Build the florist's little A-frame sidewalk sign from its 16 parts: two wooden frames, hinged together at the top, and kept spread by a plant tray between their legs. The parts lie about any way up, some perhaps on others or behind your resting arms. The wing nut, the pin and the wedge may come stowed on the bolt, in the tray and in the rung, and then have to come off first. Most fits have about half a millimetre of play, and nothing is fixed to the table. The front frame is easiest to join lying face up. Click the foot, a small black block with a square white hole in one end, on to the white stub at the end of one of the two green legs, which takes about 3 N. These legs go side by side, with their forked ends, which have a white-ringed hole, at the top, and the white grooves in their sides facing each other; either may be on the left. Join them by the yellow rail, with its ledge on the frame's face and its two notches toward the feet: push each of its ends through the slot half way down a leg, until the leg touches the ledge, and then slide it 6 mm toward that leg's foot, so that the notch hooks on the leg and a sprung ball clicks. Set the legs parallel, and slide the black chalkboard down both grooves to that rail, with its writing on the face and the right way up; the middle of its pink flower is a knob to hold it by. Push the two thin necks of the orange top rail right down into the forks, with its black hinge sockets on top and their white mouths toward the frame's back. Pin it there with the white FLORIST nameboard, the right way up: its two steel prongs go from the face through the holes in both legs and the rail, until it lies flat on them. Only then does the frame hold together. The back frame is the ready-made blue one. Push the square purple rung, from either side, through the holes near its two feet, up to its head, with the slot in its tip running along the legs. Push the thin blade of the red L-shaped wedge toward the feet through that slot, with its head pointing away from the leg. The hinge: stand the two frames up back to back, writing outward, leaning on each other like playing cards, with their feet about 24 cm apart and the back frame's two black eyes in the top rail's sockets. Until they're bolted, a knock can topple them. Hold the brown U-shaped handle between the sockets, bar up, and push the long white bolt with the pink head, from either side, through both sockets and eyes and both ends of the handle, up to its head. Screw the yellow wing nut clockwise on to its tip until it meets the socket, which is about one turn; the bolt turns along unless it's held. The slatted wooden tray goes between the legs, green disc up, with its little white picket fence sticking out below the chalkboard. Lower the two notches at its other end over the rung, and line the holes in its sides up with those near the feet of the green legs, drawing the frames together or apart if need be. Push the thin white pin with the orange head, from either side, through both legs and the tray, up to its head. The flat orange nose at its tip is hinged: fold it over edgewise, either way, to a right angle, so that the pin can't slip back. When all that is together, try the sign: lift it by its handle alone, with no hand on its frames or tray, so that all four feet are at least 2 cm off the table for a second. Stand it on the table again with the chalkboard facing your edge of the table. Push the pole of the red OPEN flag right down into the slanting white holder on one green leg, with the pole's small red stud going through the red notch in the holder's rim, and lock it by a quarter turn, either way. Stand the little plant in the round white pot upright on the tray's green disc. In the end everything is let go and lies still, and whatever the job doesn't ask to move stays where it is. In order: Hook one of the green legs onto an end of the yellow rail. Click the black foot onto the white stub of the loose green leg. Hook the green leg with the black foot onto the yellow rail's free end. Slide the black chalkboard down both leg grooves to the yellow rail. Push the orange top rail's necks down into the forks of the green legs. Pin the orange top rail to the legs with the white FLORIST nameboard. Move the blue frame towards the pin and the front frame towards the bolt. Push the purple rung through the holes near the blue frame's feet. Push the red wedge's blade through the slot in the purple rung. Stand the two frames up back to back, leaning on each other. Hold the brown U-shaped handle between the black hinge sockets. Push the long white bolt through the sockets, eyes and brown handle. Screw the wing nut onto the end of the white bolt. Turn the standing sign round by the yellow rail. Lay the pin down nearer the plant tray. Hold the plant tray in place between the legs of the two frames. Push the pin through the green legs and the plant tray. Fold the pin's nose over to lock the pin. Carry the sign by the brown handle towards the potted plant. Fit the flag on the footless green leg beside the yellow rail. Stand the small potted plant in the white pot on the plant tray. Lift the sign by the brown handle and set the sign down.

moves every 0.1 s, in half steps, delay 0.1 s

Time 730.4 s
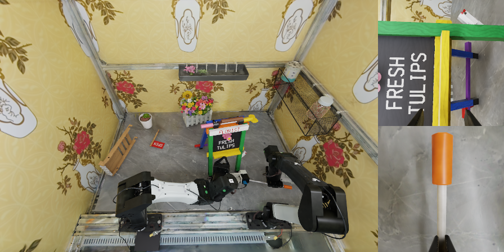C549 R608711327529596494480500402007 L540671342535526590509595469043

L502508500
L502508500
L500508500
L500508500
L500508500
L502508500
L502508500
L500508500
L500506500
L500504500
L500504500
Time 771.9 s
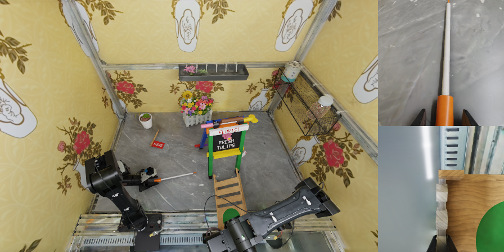C549 R541693265513599498501502600010 L452721338581555522526500404038

hold
hold
hold
L500498500500500500462
L500498500500500500462
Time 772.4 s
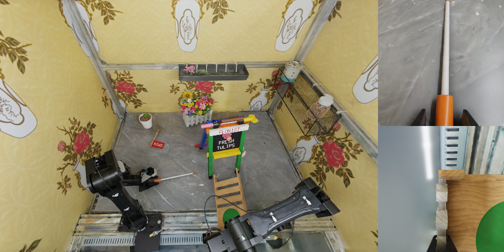C549 R541693265513599498501502600010 L452721337580555522526500403038

L500498502500500500484
L500498502500500500485
L500498502500500500485
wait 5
L504484500500498500490
L508470499500496500490
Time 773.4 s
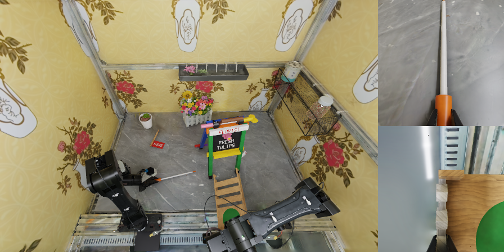C549 R541693265513599498501502600010 L452721338580556521526500403015

L514448501502494500490
L522434496500492498490
L525436490495490494490
L525444486491490491490
L521466484489492489490
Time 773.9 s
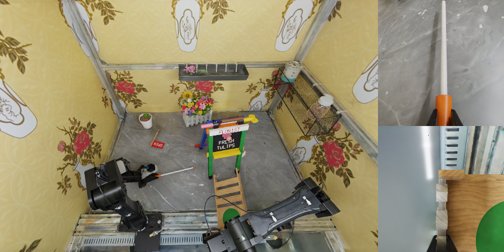C549 R541693265513599498501502600010 L453711340577558526528507404015

L517482484489494489490
L513492489491496489490
L511492493495496490490
L511494493497498492490
L510494495499498492490
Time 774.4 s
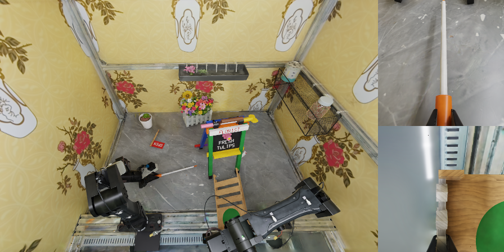C549 R541693265513599498501502600010 L454709338577558526530502405015

L510494495499498492490
L506494497
L504496498
hold
hold
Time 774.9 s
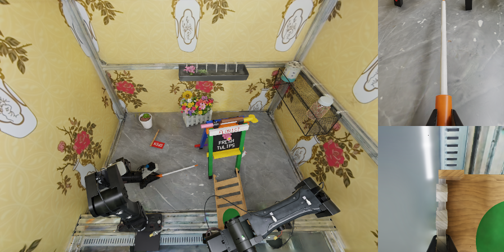C549 R541693265513599498501502600010 L455708338579556526531500405016

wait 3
R499502508500500496491
R499502514499500490491
R498504524501500484491
R498502528500500480491
R498496528499498484491
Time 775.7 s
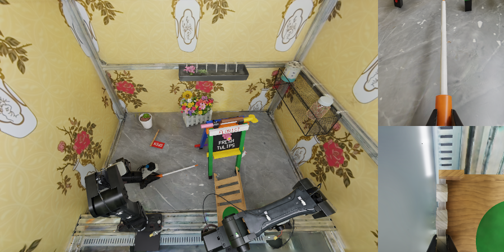C549 R540695268518598499503501600010 L456708338579555526531500405016

R500490526497496488491
R505488530497496492491
R507488532497496492491
R507490532499496494491
R507490532500496496491
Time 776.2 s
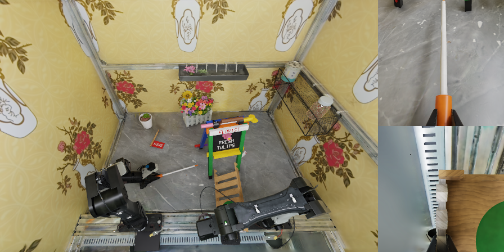C549 R539695274523597498504501600010 L456708338579555526531500405016

R507492530500494496491
R506492528502494498491
R508492525502494498491
R508492521504496498491
R510492523
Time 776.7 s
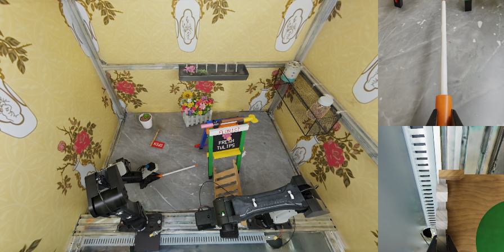C549 R539695278524597496504503600010 L456708338579555526531500405016

R510492525
R510492523
R512492517504496496491
R513492511502496496491
R513492509
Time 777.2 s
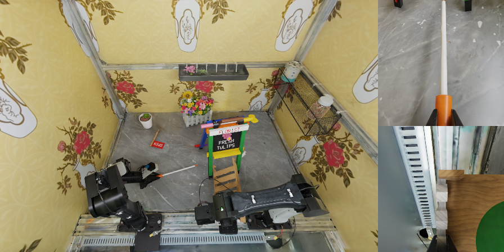C549 R539695281524597497504503600010 L456708338579555526531500405016

R511492509
R511492507
R508494505
R504494504
R502496504
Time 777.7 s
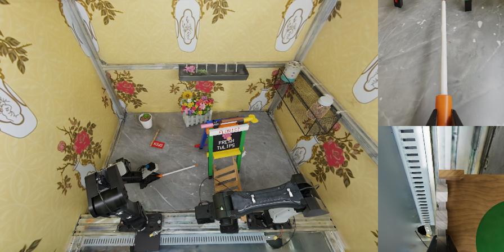C549 R540695281525597497503502600010 L456708338579555526531500405016

R500496502
R498496500
R498496500
R498496500
hold
hold
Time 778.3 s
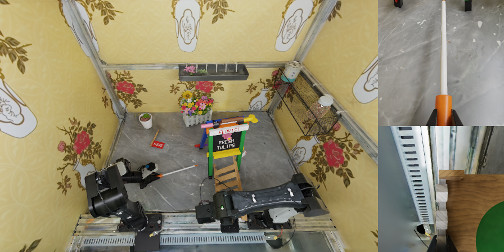C549 R540694282526597498502502600010 L456708338579555526531500405016

hold
hold
R497500514
R499500530
R500500548
R503500556502496500491
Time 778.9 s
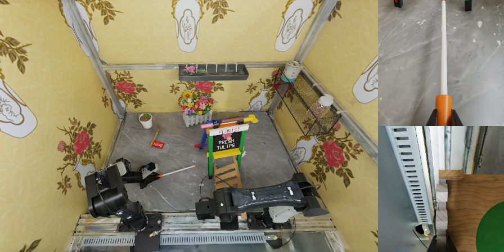C549 R540694284525597497504502600010 L456708338579555526531500405016

R511500557502490502491
R517500557502484502491
R523500556500480504491
R529506556500478502491
R529508556500478502491
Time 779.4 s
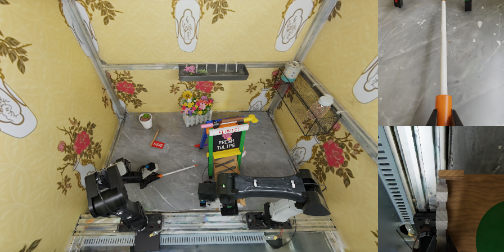C549 R542692297522597498502502600010 L456708338579555526531500405016

R525510556500476502491
R516508551500478504491
R510510547501478506491
R506510548501478510491
R504510550501478510491
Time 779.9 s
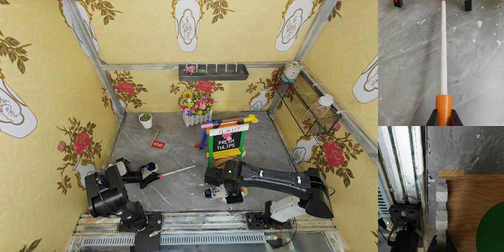C549 R547692307520598499493502600010 L456708338579555526531500405016

R503508552501480512491
R499508552499480512491
R492510549499482512491
R486510547501486514491
R479510536503488514491
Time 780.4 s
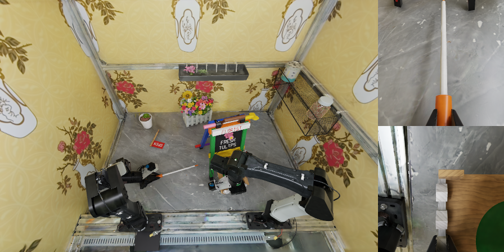C549 R550691316516599498486504599010 L456708338579555526531500405016

R475510534503492514491
R471510535503494516491
R469510537503494516491
R469510535505496514491
R467510535505496514491
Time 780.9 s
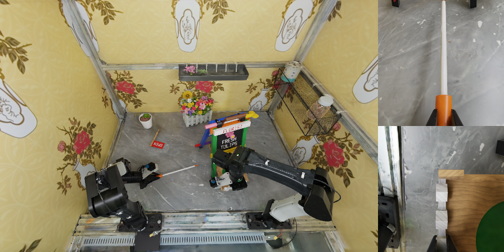C549 R551692319513599497483505598010 L456708338579555526531500405016

R467510537505498514491
R465508539505498514491
R467508537505500514491
R467508531505500514491
R468510527507500511491
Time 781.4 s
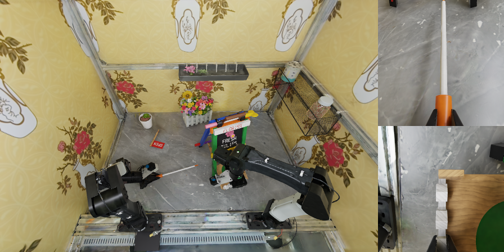C549 R551692322512599496481506598010 L456708338579555526531500405016

R468510525507500511491
R468510525507500511491
R468508525507500511491
R468508525507500511491
R470506523507500511491
R473502518507500511491
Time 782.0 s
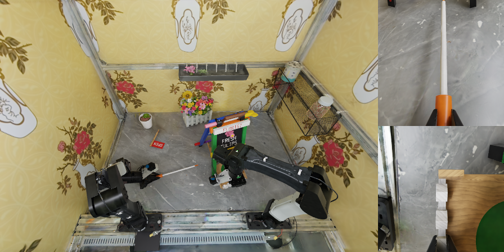C549 R550693323511599496482506598010 L456708338579555526531500405016

R477500514507500509491
R481498512505500510491
R485498507505498508491
R490496505
R500498496
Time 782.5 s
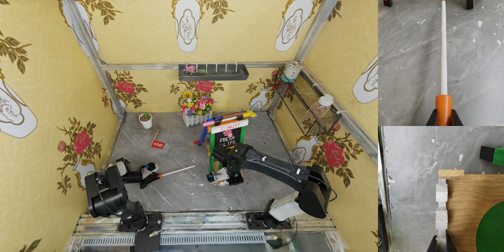C549 R547693326507600500482501598010 L455708338579555526531500405016

R505498490
R507498489
R507498489
R507498489
R507498489
R507498489
R507498489
R505498492
R503500494
R503500494
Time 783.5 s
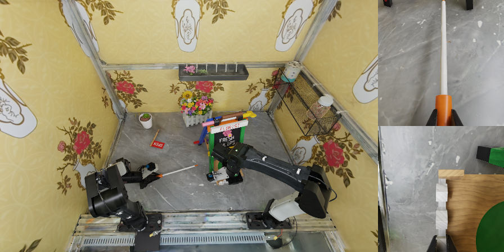C549 R547693327506600501482500598010 L455708338579555526531500405016

R503500494
R503500494
R502500496
hold
hold
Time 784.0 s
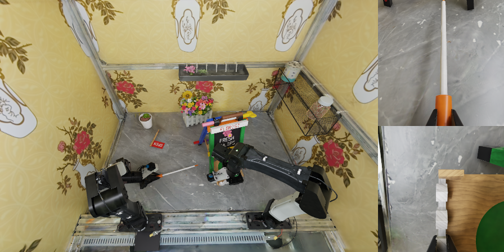C549 R547693326506600500482501598010 L455708338579555526531500405016

hold
R506502503500498500491
R511504507500496500491
R515504513500492502491
R519506516500488502491
R518510519499488506491
R516514523499490508491
R512518525499494510491
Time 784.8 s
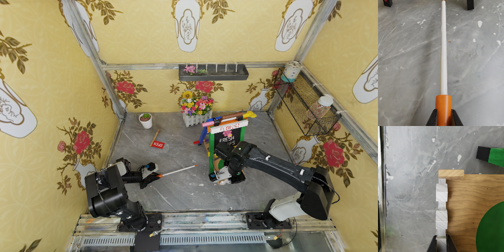C549 R548692327503600499476501597010 L455708338579555526531500405016

R506518526499496512491
R504516520499498508491
R502516518499500510491
R502516518497500510491
R502518520497500510491
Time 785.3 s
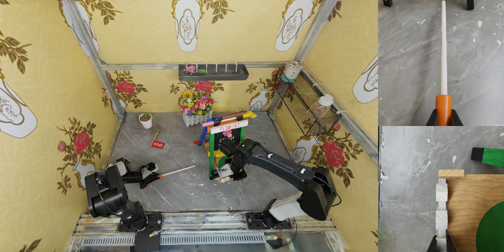C549 R549693330496600497474502597010 L455708338579555526531500405016

R500518520497500512491
R500520520497500512491
R499520516497500508491
R501518512
R501518506
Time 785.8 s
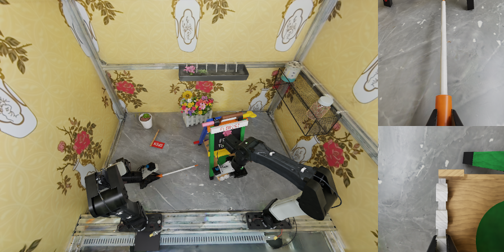C549 R549694333488599496474501597010 L455708338579555526531500405016

R501518506
R501518506
R503518506
R502516504
R502512502
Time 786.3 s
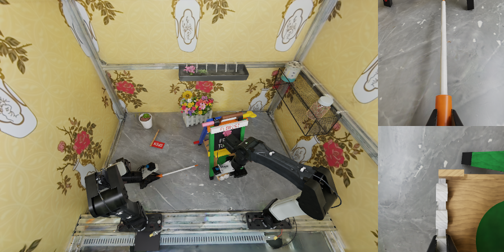C549 R549695334487599496474501597010 L455708338579555526531500405016

R502506500
hold
hold
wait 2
R502506498498500504491
R504510500497500510491
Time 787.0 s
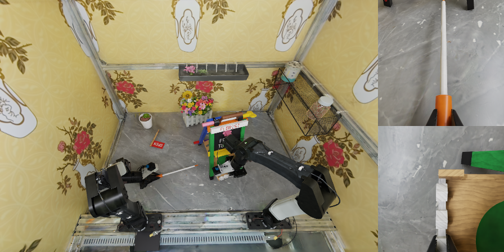C549 R549696334487599495474501597010 L455708338579555526531500405016

R504514500495500516491
R502512504498500520491
R498508504500500522491
R496506502500498524491
R496502502500498522491
